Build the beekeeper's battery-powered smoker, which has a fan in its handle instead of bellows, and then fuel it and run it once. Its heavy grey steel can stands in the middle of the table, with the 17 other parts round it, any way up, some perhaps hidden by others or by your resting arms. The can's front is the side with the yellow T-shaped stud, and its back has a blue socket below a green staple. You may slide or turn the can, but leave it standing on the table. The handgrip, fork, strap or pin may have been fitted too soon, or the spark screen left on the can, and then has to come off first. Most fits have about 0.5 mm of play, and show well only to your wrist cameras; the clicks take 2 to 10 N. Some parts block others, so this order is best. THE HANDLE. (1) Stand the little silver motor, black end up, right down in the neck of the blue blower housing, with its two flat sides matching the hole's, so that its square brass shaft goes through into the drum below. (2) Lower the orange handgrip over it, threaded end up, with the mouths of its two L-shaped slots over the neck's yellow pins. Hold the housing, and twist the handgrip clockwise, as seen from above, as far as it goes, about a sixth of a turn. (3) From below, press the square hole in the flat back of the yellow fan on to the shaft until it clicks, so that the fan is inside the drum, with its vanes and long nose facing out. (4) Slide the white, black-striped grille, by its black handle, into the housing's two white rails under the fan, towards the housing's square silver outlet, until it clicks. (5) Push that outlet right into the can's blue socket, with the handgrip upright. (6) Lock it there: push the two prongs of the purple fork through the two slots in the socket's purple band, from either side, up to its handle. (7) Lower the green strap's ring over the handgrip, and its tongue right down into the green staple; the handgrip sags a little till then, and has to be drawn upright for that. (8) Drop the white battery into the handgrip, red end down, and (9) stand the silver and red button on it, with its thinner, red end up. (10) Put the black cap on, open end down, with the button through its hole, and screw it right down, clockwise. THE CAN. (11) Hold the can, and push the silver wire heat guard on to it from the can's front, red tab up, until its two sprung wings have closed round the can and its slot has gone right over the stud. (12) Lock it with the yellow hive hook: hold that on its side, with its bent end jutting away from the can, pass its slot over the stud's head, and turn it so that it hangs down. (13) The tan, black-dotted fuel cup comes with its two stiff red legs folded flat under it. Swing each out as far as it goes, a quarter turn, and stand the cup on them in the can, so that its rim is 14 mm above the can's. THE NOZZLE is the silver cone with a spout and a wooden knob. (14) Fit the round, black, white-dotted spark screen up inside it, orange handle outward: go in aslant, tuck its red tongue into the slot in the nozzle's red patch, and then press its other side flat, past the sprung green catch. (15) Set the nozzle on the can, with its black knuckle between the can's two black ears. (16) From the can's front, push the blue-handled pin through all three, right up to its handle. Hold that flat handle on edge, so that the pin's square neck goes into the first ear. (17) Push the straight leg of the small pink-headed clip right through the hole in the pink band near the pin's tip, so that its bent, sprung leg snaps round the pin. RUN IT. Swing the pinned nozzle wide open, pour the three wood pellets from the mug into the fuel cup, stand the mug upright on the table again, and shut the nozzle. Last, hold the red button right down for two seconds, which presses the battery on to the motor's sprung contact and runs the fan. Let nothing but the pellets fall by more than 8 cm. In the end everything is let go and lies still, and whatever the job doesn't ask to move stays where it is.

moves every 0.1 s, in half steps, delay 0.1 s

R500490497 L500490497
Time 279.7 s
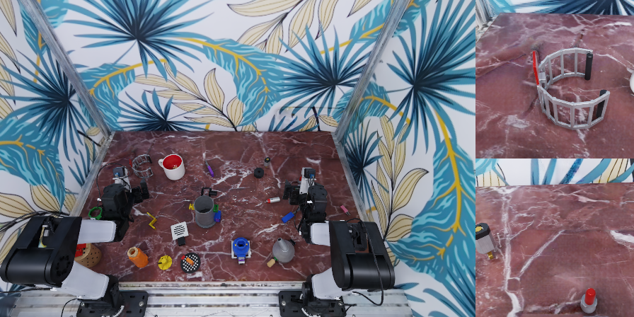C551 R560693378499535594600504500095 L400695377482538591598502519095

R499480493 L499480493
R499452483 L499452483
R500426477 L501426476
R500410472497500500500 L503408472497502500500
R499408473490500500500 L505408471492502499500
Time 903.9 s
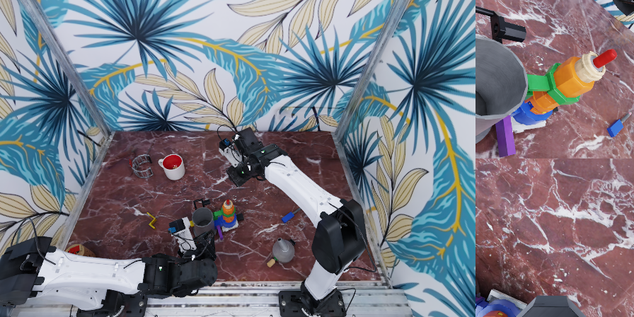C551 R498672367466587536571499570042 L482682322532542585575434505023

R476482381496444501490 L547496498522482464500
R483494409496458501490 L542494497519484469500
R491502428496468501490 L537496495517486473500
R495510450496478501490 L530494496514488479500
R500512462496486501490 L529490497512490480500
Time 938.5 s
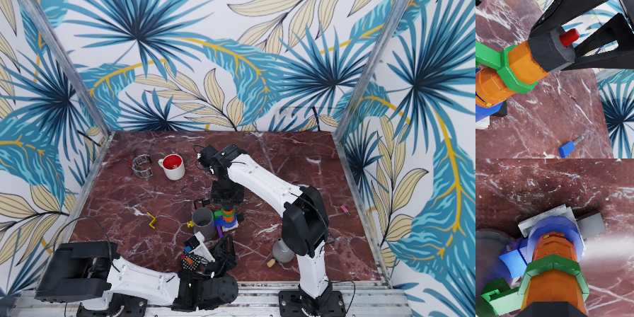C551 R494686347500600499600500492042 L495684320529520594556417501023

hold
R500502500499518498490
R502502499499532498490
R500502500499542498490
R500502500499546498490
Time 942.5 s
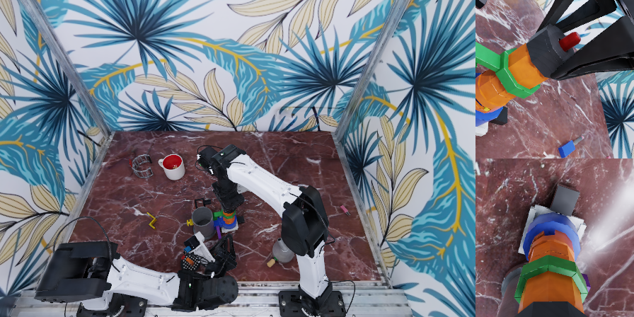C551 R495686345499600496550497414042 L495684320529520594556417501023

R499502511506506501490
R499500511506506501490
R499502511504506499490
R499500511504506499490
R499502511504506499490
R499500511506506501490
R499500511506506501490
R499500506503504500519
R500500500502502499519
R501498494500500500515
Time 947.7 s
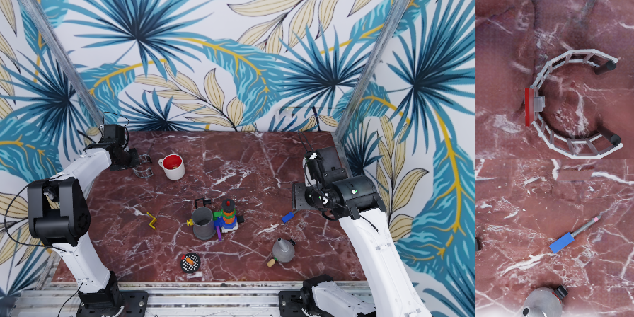C551 R549651337499589546600501500059 L395694397489587548595496529023

R506496511505500496500 L480514514
R506496511 L483508514
R507496512 L485502517
R507496512 L485496517
R506496511 L485494517
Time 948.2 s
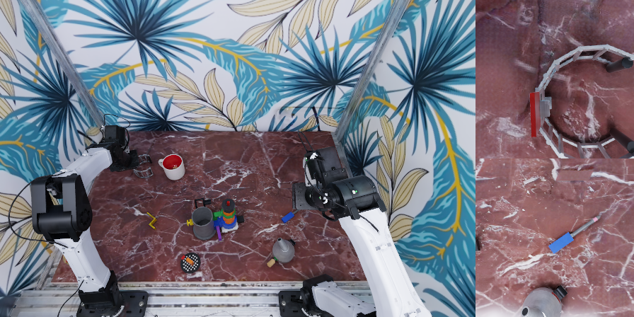C551 R549651337499589546600501501059 L394698397489589545596498528023

R506496511 L485492517
R506496511 L485492517506498501500
R506496511 L487492516
R507496512 L487492516
R506496511 L487492516
R503496510 L487492516
R503496510 L487492516
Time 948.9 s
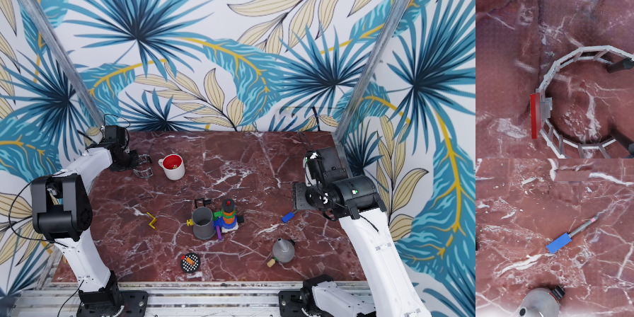C551 R550651337500589546600500501059 L394698398489589545596498528023

R503496510 L487492516
R503496510 L487492516
R503496510 L489494512
R500496510 L493496511
R500496510 L493496511
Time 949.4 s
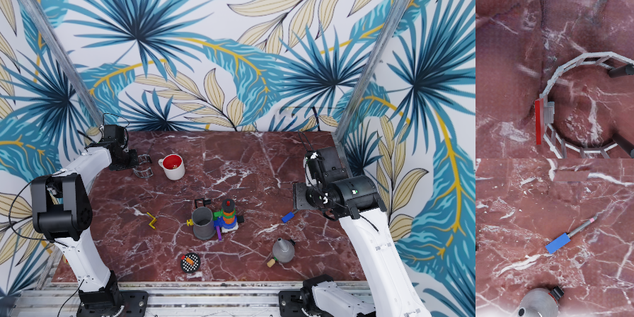C551 R550651337500589546600499501059 L393697398488589545596498529023

R500496510 L495496509
R500496510 L493496511
R500496510 L493496511
R500496510 L493496511
R500496510 L493496511
R501498507 L493496511
R501498504 L493496508
L497496505
L500496503
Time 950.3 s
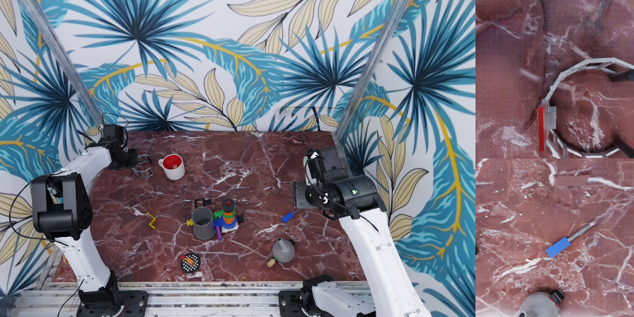C551 R550651338500588548600499500059 L392697399488588546596498529023

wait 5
L495504507
L490510510501498502500
L489518514
L490526513
L492526512
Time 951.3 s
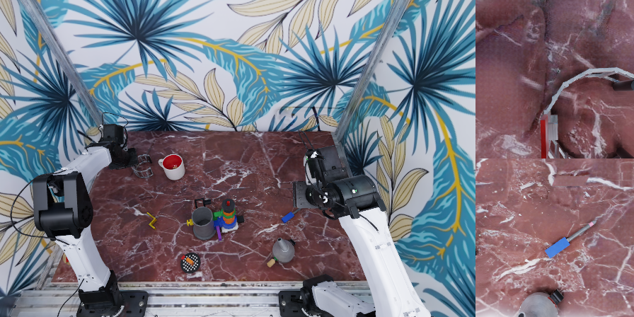C551 R550651338501588548600499500060 L391698401488588547596498529023

L492520512
L493516511
L493514511
L493516511
L493518511
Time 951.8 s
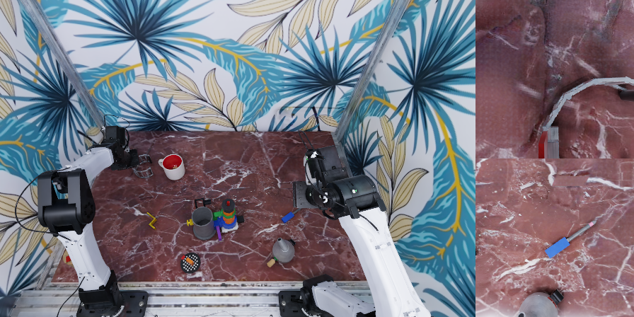C551 R550651338501588548600499500060 L391702403488588547596498529023

L492514506
L494508502
L496502501
L497502500
L497502500
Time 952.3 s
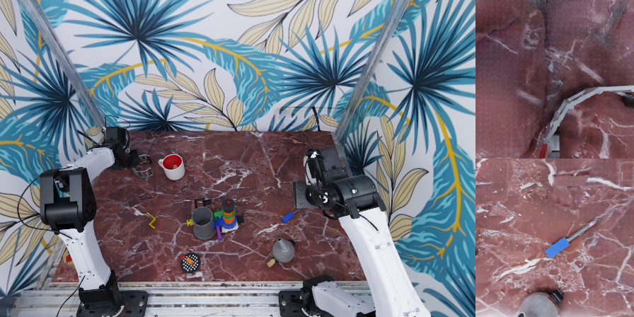C551 R550651338500588548600499500060 L390704404487587547596498529023

L497504500
L497504500
L497502500
L496504498
L496504498
L497504497
L497504497
L497504497
L497504497
L497510500
L495514504
L495514504
L496512501
L498504501
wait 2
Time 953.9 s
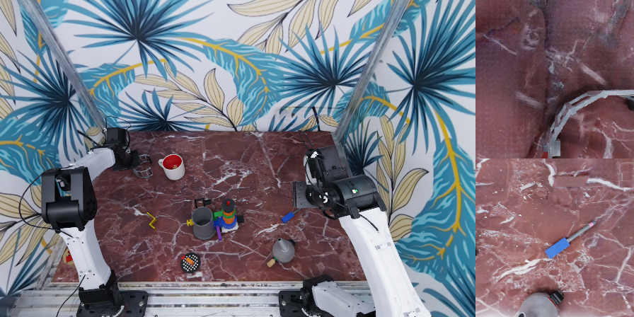C551 R550651338500588548600499500060 L390706405487588546596498530023

L498500501500500500477
L498500501500500500477
L497500500500500500492
hold
hold
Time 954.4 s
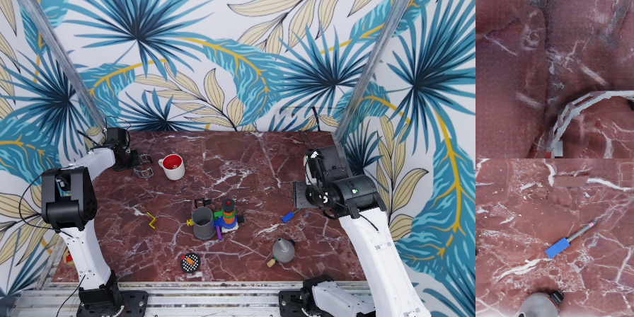C551 R550651338500588548600499500060 L390706405487588547596498530003

hold
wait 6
L503492500
L503482500
L502458499
L502434496
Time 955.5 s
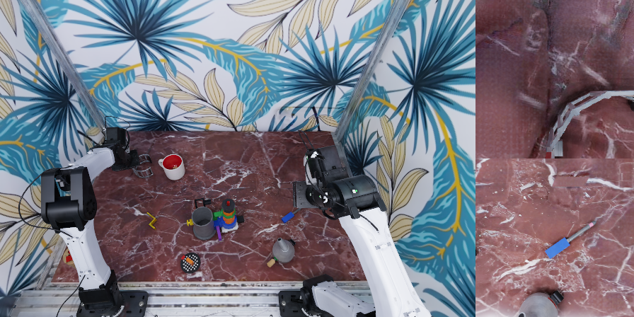C551 R550651338500588548600499500060 L389705405487588546595498530003

L506402485
L510376474
L529366450500498500498
L547364434503494500498
L577402407502488499498
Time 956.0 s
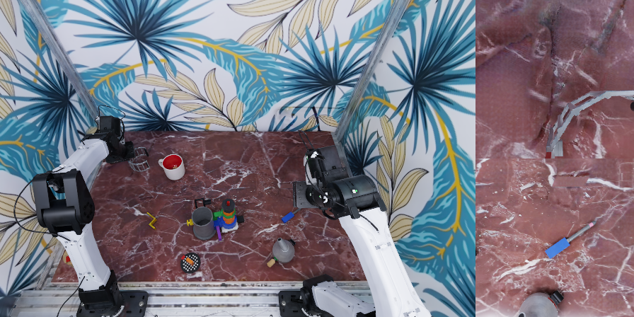C551 R550651338500588548600499500060 L390690403487588546595498530003

L604440393499484498498
L620480378496480498498
L617502374494476499498
L605504376497470500498
L598498379500466500498
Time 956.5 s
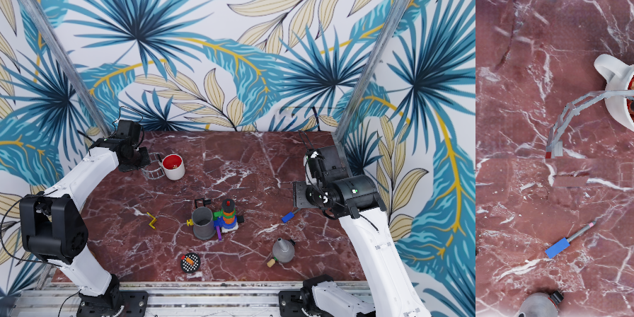C551 R550651338500588548600499500060 L410681387486588546594498533003

L587496388503466500498
L578498393504466502498
L552514412503468503498
L530528429501470504498
L499546457501476504498
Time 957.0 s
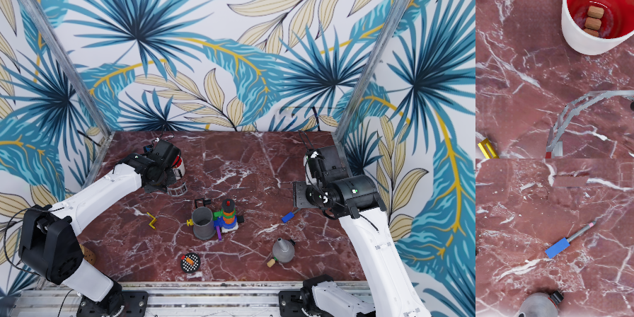C551 R550651338500588548600499500060 L436683367483589543590496543003

L482558478502480506498
L478564495502486506498
L481562505504490505498
L483556508504492505498
L482550507504494505498
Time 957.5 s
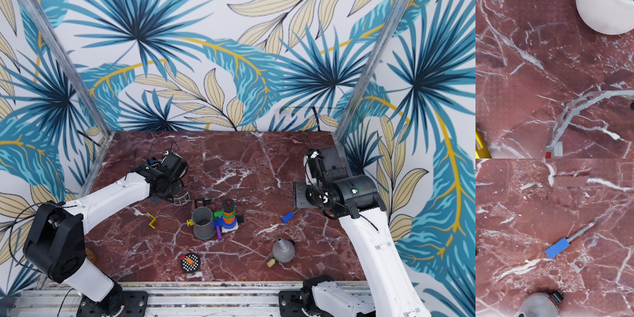C551 R550651338500588548600499500060 L436694364480589541587497549003

L485538504504496505498
L486530499504496505498
L486522496502496506498
L487518493501496507498
L485514491499496508498
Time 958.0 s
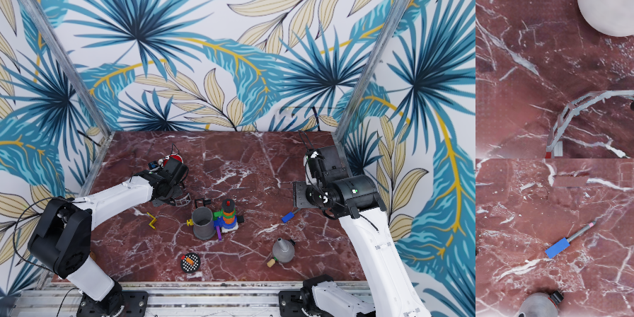C551 R550651338500588548600499500060 L435700365480588542586495550003

L483512488499498508498
L481510487499498508498
L483510485499498508498
L483506485499496508498
L483506488499496508498
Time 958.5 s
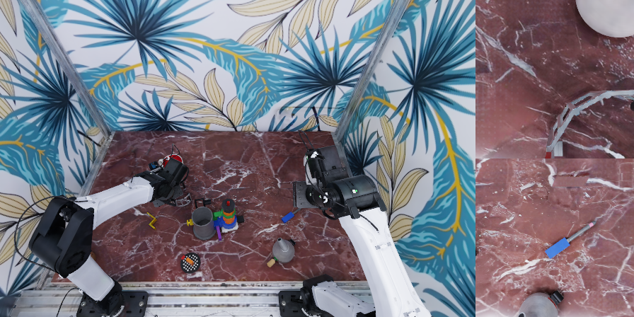C551 R550651338500588548600499500060 L436701366481588543586494550003

L481506487496496508498
L483506485496498508498
L483506485496498508498
L483506485496498508498
L483506485496496508498
L483506485498496507498
L483506485496496508498
L483506485496498508498
L483506485496498508498
L483506485496498508498
L483506485498496507498
L483506485498496507498
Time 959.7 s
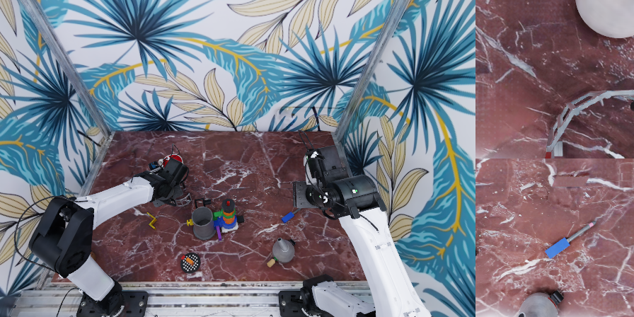C551 R550651338500588548600499500060 L436701366480588543586495550003

L484506487498498507498
L484504487498498507498
L486504489498498507498
L486504489498498507498
L486504489498498507498
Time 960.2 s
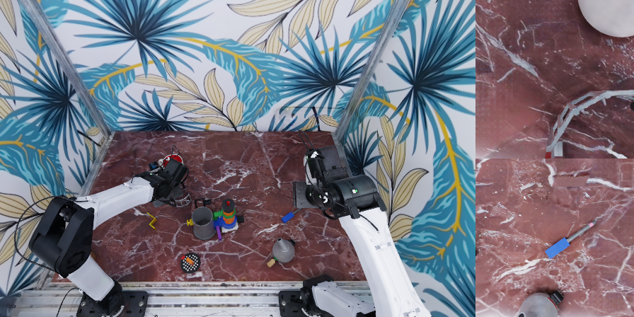C551 R550651338500588548600499500060 L435701366480588543586495550003

L486504489498498507498
L486504489498498507498
L486504489498498507498
L487502490498498507498
L491500492
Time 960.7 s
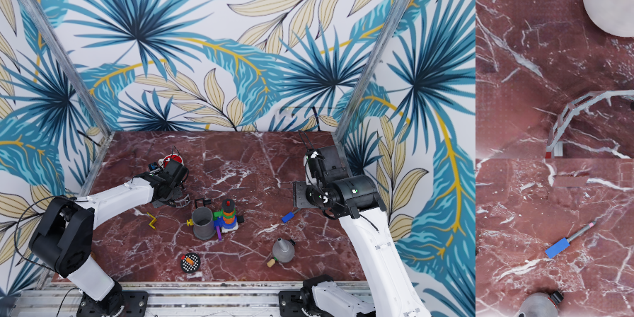C551 R550651338500588548600499500060 L434702365478588543586497551003

L496498495
L497498497
hold
hold
hold
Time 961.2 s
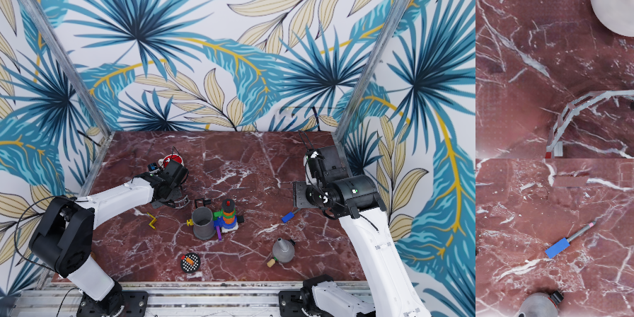C551 R550651338500588548600499500060 L434702365477588542586498551003

hold
L500504497
L500508497
L500514497
L503516500
L505510503
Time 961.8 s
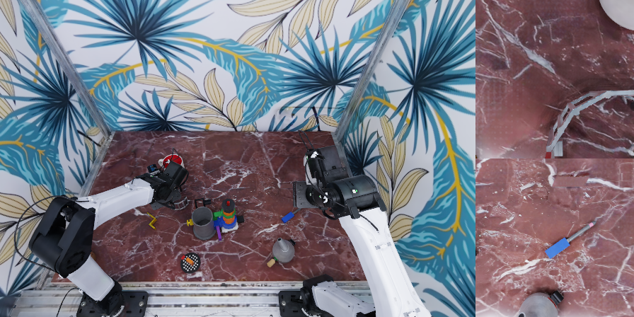C551 R550651338500588548600499500060 L433703364476588541586500551003

L508506507
L506502508
L507504505
L507504505
L507504505
L507504505
L507504505
L507504505
L505504503
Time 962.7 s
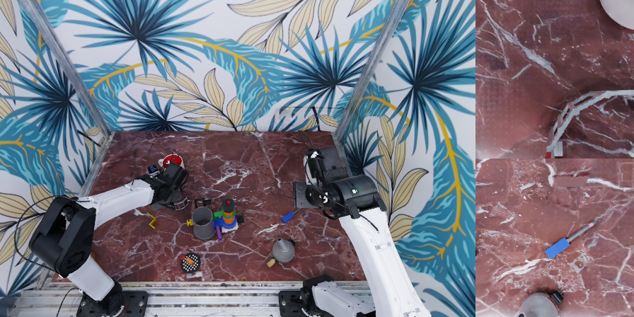C551 R550651338500588548600499500060 L433704364476588542586499551003

L503502503
hold
L501504502
L501510502
L501510502
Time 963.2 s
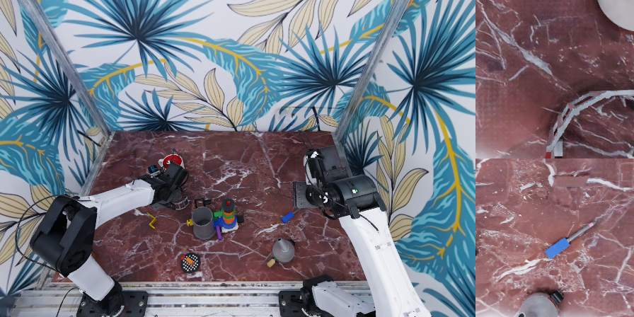C551 R550651338500588548600499500060 L433704364476588542586499551003

L502508499
L502504499
hold
L499502498499498498515
L499502498499498498515
